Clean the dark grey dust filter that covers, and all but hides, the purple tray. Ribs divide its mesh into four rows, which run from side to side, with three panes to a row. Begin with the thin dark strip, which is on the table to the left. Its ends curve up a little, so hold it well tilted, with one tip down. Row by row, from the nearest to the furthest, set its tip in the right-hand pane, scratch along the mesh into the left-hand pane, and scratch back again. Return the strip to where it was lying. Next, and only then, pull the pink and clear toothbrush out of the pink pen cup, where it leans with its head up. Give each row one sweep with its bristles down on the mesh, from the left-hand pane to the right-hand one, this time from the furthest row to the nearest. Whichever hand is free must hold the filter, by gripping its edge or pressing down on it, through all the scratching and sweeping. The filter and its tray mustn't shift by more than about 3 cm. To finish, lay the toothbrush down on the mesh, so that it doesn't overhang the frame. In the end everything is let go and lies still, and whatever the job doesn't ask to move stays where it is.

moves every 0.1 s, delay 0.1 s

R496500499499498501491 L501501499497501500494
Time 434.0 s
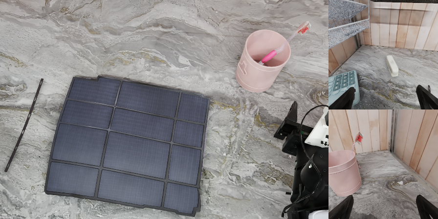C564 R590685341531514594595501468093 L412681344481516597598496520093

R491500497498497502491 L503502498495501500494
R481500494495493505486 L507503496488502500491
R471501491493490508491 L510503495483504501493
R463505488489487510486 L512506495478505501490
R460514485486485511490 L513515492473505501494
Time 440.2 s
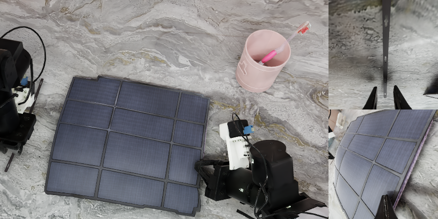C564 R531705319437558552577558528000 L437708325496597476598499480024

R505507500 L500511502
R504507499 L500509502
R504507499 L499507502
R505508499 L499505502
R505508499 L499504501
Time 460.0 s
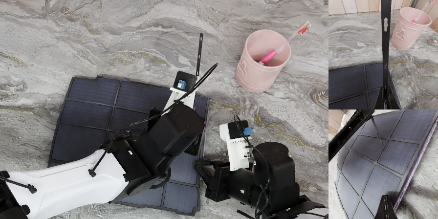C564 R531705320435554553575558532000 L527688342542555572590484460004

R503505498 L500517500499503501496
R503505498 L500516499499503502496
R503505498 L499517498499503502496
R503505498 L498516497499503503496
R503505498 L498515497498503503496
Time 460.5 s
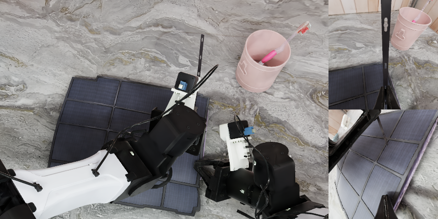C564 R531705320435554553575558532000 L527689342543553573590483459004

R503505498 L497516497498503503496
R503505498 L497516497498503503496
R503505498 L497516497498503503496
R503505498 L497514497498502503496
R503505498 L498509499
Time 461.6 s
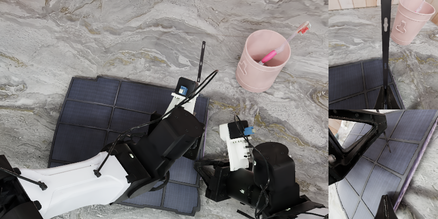C564 R531705320435554553575558532000 L527693341543556571589485457004

R503505498
R503505498
R503505498 L500502500
R503505498 L500505501
R503505498 L500510501
R503505498 L500516502
R503505498 L498510503501499498496
R503505498 L496500503501499497496
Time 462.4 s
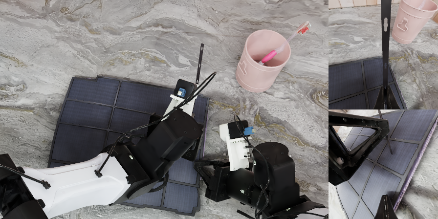C564 R531705320435554553575558532000 L527695342543555571589485457004

R503505498 L484497504501497498496
R503505498 L472497505500495500496
R503505498 L460497506499493501496
R503505498 L453497507499492501496
R503505498 L454497506499492501496
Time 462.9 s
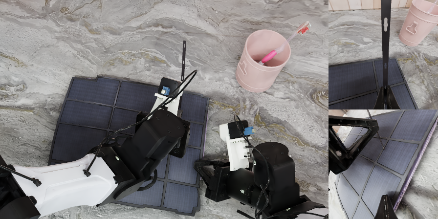C564 R531705320435554553575558532000 L519695344541553574591483461004

R503505498 L454497505499492501496
R503505498 L455497505499492501496
R503505498 L453497505499492501496
R503505498 L463497503499493501496
R503505498 L463498503499493502496
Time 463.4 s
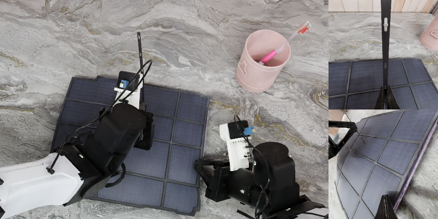C564 R531705320435554553575558532000 L501694347533553578594482472004

R503505498 L462498502499493502496
R503505498 L455498503499491502496
R503505498 L464498502499493502496
R503505498 L465499503499493502496
R503505498 L463500502499493502496
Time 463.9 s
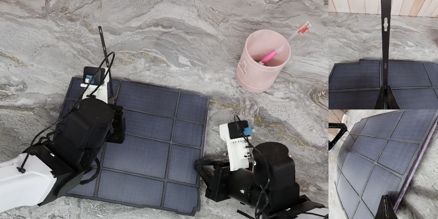C564 R531705320435554553575558532000 L486693349525553581597482481004

R503505498 L465500502499493502496
R503505498 L477504498498496502496
R503505498 L493508495497499503496
R503505498 L513509491496504503496
R503505498 L527509488496507504496
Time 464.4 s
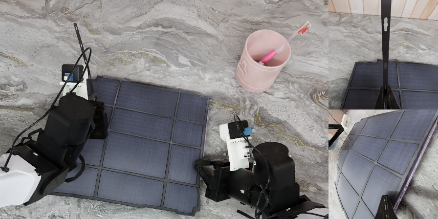C564 R531705320435554553575558532000 L477693351520553583598483488004

R503505498 L540509487496509504496
R503505498 L549510486496511504496
R503505498 L548511487496510503496
R503505498 L531511490496507503496
R503505498 L531511490496507503496
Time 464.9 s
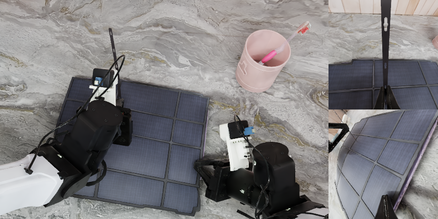C564 R531705320435554553575558532000 L492693348528553580596483477004

R503505498 L535511489496507503496
R503505498 L545511487496509503496
R503505498 L538511487496508503496
R503505498 L536511488496507503496
R503505498 L538511488497507503496
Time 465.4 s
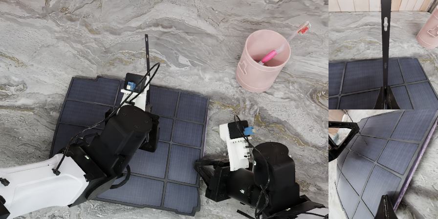C564 R531705320435554553575558532000 L506694346535553577593484469004

R503505498 L545511487497508503496
R503505498 L548511485497509503496
R503505498 L546511486497508503496
R503505498 L534501489497506503496
R503505498 L523491491498505502496
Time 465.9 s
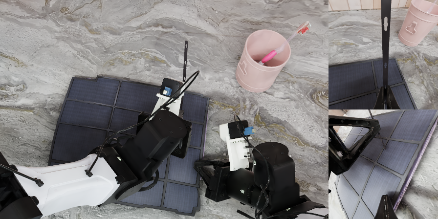C564 R531705320435554553575558532000 L523695343543553573590484460004

R503505498 L509486499497502503496
R503505498 L502482507498500503496
R503505498 L504480521
R503505498 L505482533
R503505498 L504487529
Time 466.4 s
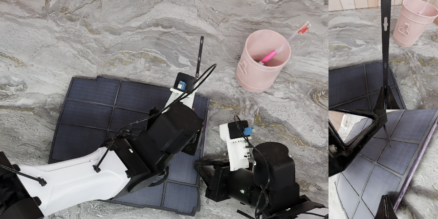C564 R531705320435554553575558532000 L527691345543555571590485458004

R503505498 L504504527499501501496
R503505498 L508516521499502501496
R503505498 L510524515499502501496
R503505498 L507525509499502501496
R503505498 L507509504501502498496
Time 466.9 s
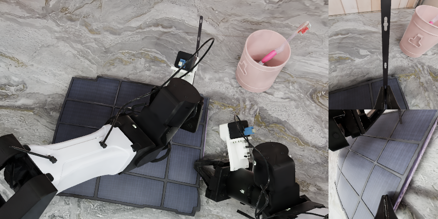C564 R531705320435554553575558532000 L527693355542556572590485459004

R503505498 L507497503503502497496
R503505498 L498497503502500498496
R503505498 L489497504501498498496
R503505498 L474498506501496499496
R503505498 L462496507500494500496
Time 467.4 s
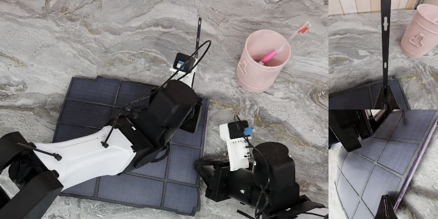C564 R531705320435554553575558532000 L527696357543554573590484459004

R503505498 L461496506499494501496
R503505498 L459496506499493501496
R502505498 L459496505499493501496
R503505498 L455496504499493501496
R503505498 L465496503499494501496
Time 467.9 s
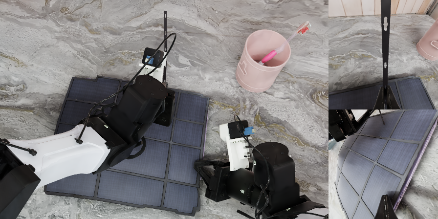C564 R531705320435554553575558532000 L511695360537553576593483467004

R503505498 L464497503499494501496
R503505498 L463497503499494501496
R503505498 L456497503499492502496
R503505498 L463497503499493502496
R503505498 L463498503499493502496
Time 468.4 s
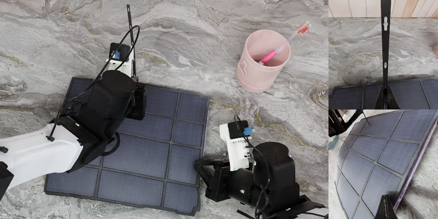C564 R531705320435554553575558532000 L496694362530553579595482475004

R503505498 L461498503499493502496
R503505498 L457498503499492502496
R503505498 L458499503499492502496
R502505498 L465499502499493501496
R502505498 L490504496498498502496
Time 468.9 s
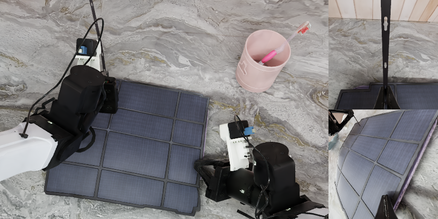C564 R531705320435554553575558532000 L481694365522553582597483485004

R502505498 L512510490496503503496
R502505498 L531509487496507503496
R502505498 L543509486496509503496
R502505498 L546509488496509503496
R502505498 L545510488496509503496
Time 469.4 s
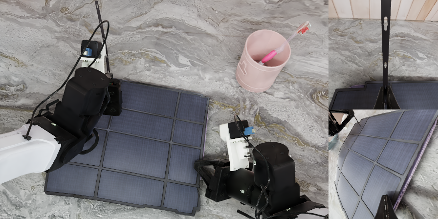C564 R531705320435554553575558532000 L487694363525553581597483481004

R502505498 L543511489496508503496
R502505498 L546511488497509503496
R502505498 L536510490497507503496
R502505498 L536511489497507503496
R502505498 L538511489496507503496
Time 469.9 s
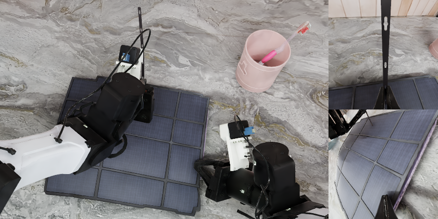C564 R531705320435554553575558532000 L502695361533553578594483472004

R502505498 L545511488497508503496
R502505498 L537511488497507503496
R502505498 L537511487497507503496
R502505498 L538511489497507503496
R502505498 L537510490497506503496
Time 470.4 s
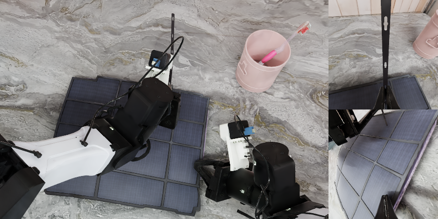C564 R531705320435554553575558532000 L517695358539553575592484463004

R502505498 L534507488497506503496
R502505498 L530503488497506503496
R502505498 L517492495498503502496
R502505498 L506480500
R502505498 L494468502499499501496
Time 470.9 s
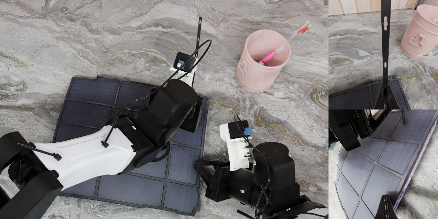C564 R531705320435554553575558532000 L527695357543554572590484458004

R502505498 L488455501499498500496
R502505498 L483448503
R502505498 L481445506502497497496
R502505498 L488457505502498497496
R502505498 L495473501
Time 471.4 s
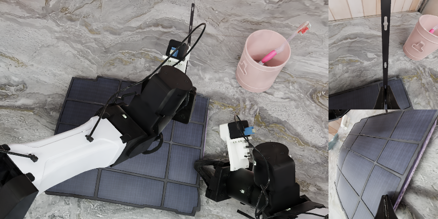C564 R531705320435554553575558532000 L522686357540557572591485461004

R502505498 L500483498
R502505498 L502483498
R502505498 L503482499
R502505498 L503481499502500498496
R502505498 L503480500502500498496
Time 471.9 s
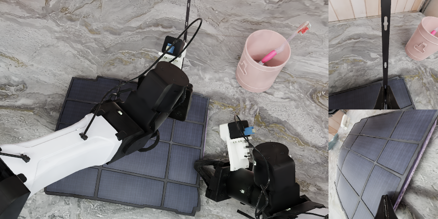C564 R531705320435554553575558532000 L520686357539558572591486462004

R502505498 L503481500503500497496
R502505498 L503486500502500498496
R502505498 L502495500
R502505498
R502505498 L500504500
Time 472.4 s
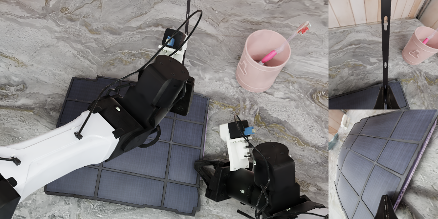C564 R531705320435554553575558532000 L521680358540555573591485462004

R502504498 L500505500
R502504498 L499505500
R502505498 L499505500
R502505498 L499504500
R502505498 L499504500
R502505498 L499504500
R502505498 L499504500
R502505498 L499504500
R502505498 L492505498497500502496
R502505498 L485506495495499503496
R502505498 L472508489490500505496
R502505498 L461506485487499506496
R502505498 L455502484485499505496
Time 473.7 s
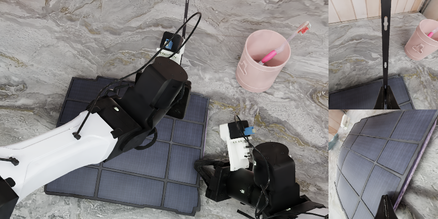C564 R531705320435554553575558532000 L517683356537561570592487463004

R502505498 L454500483485499505496
R502505498 L455505479483500505496
R502505498 L454511475481501507496
R502505498 L466512479485502505496
R502505498 L466511478484502505496
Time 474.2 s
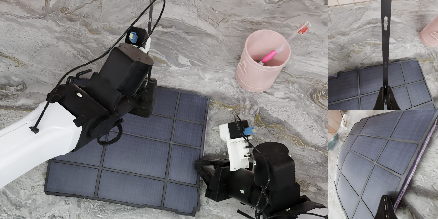C564 R531705320435554553575558532000 L500682352531574560594487468004

R502505498 L463510476484502506496
R502505498 L456509475482502507496
R502505498 L465506479486502505496
R502505498 L465507477486502506496
R502505498 L464508475484503506496
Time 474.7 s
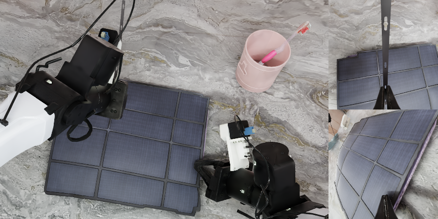C564 R531705320435554553575558532000 L487684347524585547595488473004

R502505498 L457508473482502507496
R502505498 L465505478486502505496
R502505498 L466503477486502505496
R502505498 L466502475485503504496
R502505498 L459503474483502505496
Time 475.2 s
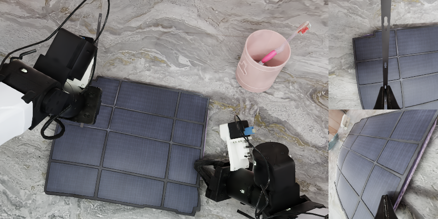C564 R531705320435554553575558532000 L473688341517593532596491475004

R502505498 L468500479487502503496
R502505498 L470502479486502504496
R502505498 L470504478485503504496
R502505498 L466506478483502505496
R502505498 L462515477481501506496
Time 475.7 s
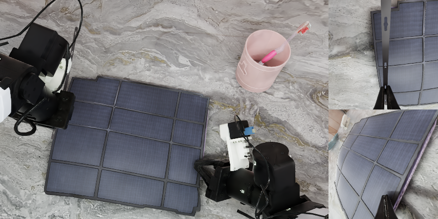C564 R531705320435554553575558532000 L461690337511598518597493477004

R502505498 L464524475478501507496
R502505498 L468529475478501506496
R502505498 L469530475477501506496
R502505498 L470526476479501506496
R502505498 L472523478481501506496
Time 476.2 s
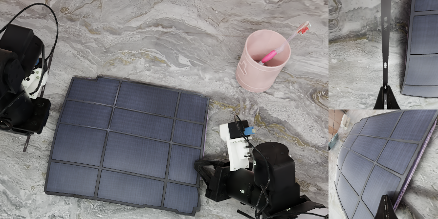C564 R531705320435554553575558532000 L447697331502600497598497480004

R502505498 L479517481485502504496
R502505498 L483515483487502504496
R502505498 L485514484488501503496
R502505498 L486515485489501503496
R502505498 L487514485489500503496
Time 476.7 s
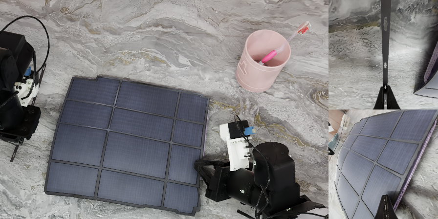C564 R531705320435554553575558532000 L440704328499599485598498480004

R502505498 L490510486491500503496
R502505498 L492510486492501502496
R502504498 L493511487492501502496
R502505498 L494513487493500501496
R502505498 L494514487493500501496
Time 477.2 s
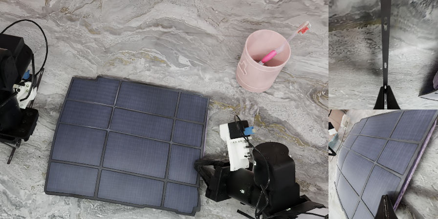C564 R531705320435554553575558532000 L439706328497598482598499480004

R502505498 L494514487493500501496
R502505498 L495514487493500501496
R502505498 L495512486493500501496
R502505498 L495510486493500501496
R502505498 L494509486493500501496
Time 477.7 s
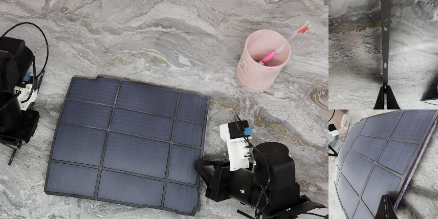C564 R531705320435554553575558532000 L439708328497598482598499480004

R502505498 L495508486493500501496
R502505498 L495508486493500501496
R502505498 L495507487494500501496
R502505498 L496504490495500501496
R502505498 L498501493497500500496
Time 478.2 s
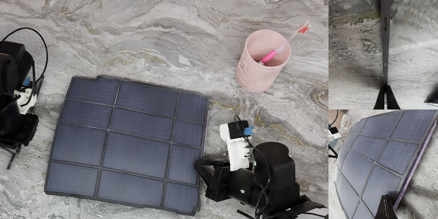C564 R531705320435554553575558532000 L438710327496598479598499480004

R502505498 L499500494497500500496
R502505498 L499500494
R502505498 L499500495
R502505498 L500500496
R502505498 L500501498
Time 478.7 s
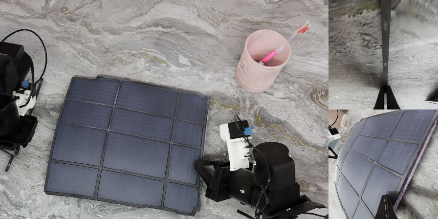C564 R531705320435554553575558532000 L437710325496597477598499480004

R502505498
R502505498
R501500501500501500500 L500501499499500500521
R500496503502501501500 L500501499500500500521
R496483509506500503500 L501500500500500500515
R493471516511499505500 L500499503
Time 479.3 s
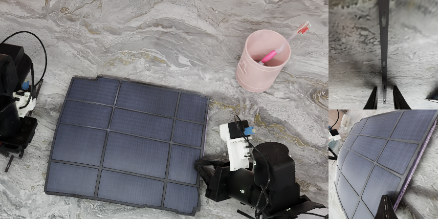C564 R531705320435554553575558532000 L437710324497597475598498480023

R493462521514497504514 L500492503
R493453527517494503506 L500485502
R498448531518488498500 L502473503502499499500
R500444531518482495500 L505463507504499496500
R500439530518476492505 L511462512508496490495
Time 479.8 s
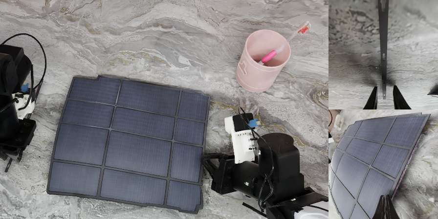C564 R535703324440559554579552532003 L437708322496596472598498480023

R499441525518472490505 L516464513510495484495
R499447520515470489506 L522469512511493477493
R500452517514470488500 L527474513512493474500
R501456517512470488500 L530478514513492472495
R502457517512470488500 L532479516514493471500
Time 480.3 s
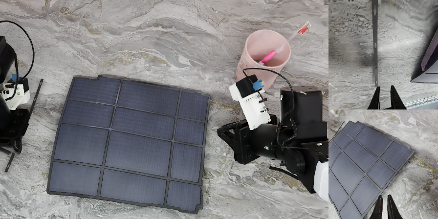C564 R543691334443569544579532552008 L440702323515596476598482488015

R503456519513471489500 L533478520516492470495
R504456521513472489500 L533476522517492469500
R505457522514473488506 L533475523517492469500
R507458525514474487506 L534473524518492469500
R508459525514474487505 L534472524518491469500
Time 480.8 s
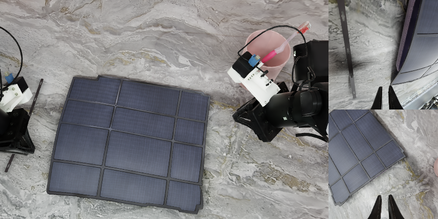C564 R548683339448581529568517571011 L447701323543589484590456496009

R509460527513475487500 L533470524518491468500
R510461527513476487500 L532468526518491468491
R510461527513476486500 L531467527519491468491
R510463527513477486505 L529469526518492471500
R510464528513477486505 L526471525518493473500
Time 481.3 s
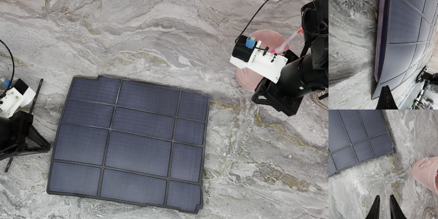C564 R556673346464592518545500589017 L457700325571570500570429503000

R509469530512477487505 L520478525517495479500
R507473532512477487500 L515484524517497484500
R506478535512477486500 L511484523515499489500
R504481536512478486500 L509486520513500491500
R504482538513478486500 L508485517511501493500
